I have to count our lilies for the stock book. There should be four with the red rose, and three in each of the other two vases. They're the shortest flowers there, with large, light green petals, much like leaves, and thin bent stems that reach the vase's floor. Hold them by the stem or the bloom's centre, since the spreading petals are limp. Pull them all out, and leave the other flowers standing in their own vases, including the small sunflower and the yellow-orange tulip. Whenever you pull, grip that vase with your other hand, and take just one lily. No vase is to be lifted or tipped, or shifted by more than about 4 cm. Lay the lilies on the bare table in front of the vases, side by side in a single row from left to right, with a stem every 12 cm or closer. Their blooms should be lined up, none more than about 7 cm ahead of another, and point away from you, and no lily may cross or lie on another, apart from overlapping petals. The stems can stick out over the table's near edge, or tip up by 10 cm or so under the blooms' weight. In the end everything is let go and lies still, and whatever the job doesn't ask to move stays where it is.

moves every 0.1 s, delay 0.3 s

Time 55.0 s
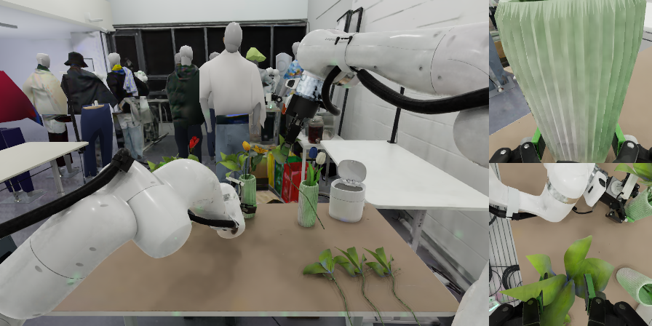C519 R528562445464593500523509597046e594519334 L503640512558534574579500439072e447564368

R509524487492510492490
R507523489494506494490
R505522491495508494490
R508525489493512493490
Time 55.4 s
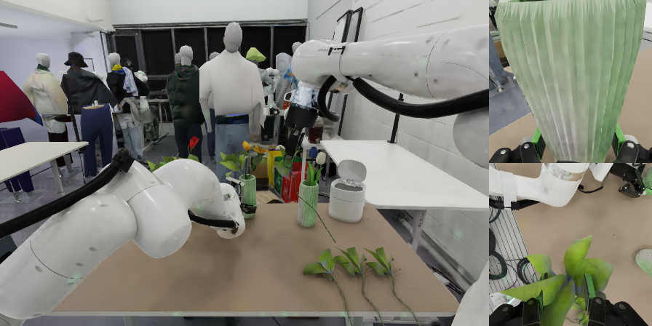C519 R531571439474596491535518592046e593519334 L503640512558534574579500439072e447564368

R506523490494508494490
R505523492495508494490
R508526490493512492490
R506523491494508494490
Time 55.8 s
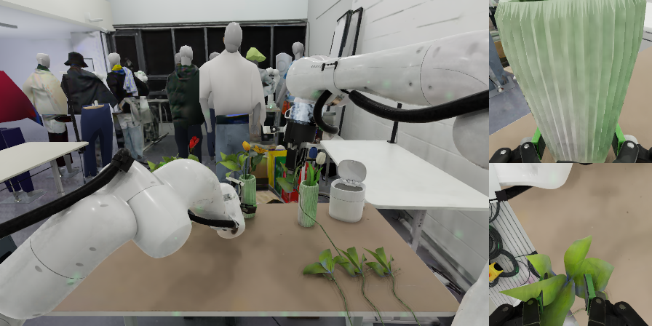C519 R533582434481597485548522585046e593519334 L503640512558534574579500439072e447564368

R504523493495508495490
R507525490493512493490
R506523490494509494490
R505523493495508494490
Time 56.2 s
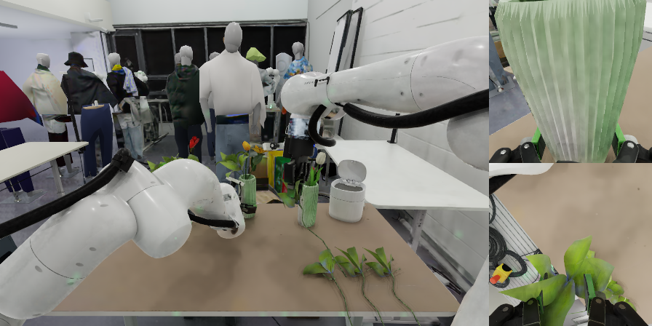C519 R535591431487597479559525577046e591519335 L503640512558534574579500439072e447564368

R507524490494512493490
R506523491494508494490
R504524493495508494490
R505525491493512493490
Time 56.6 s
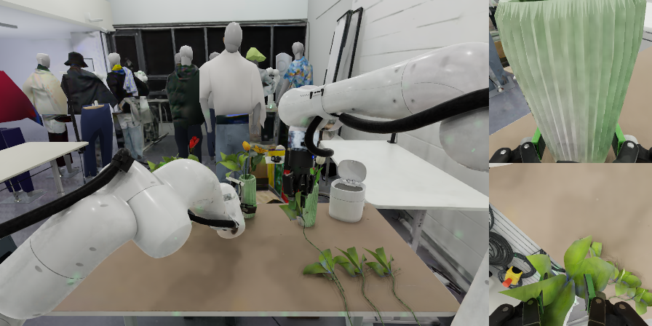C519 R537601426492595471574525563046e590520337 L503640512558534574579500439072e447564368

R506523491494508494490
R503525495495507495490
R503526494495510494490
R504527494495509495490
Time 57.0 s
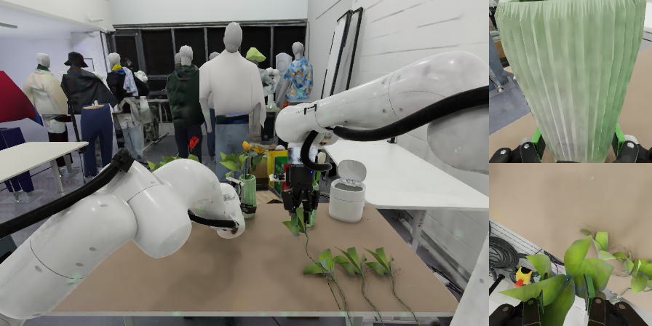C519 R539612422496593463584523549046e587521340 L503640512558534574579500439072e447564368

R502528498496507496490
R501527497495507496490
R502528497495506496490
R501526500497504498490
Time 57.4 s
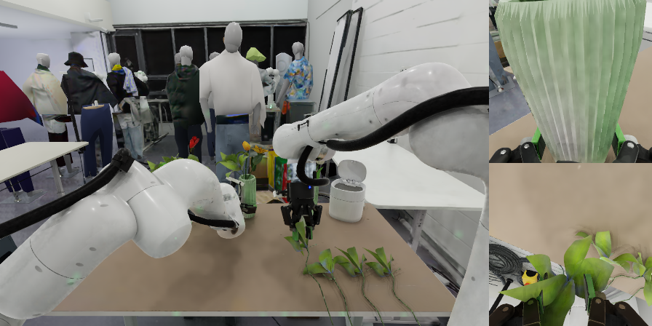C519 R540623420498590457591519537046e584522344 L503640512558534574579500439072e447564368

R500518500499503499490
R500516499
R501515500
R500512500499501499490
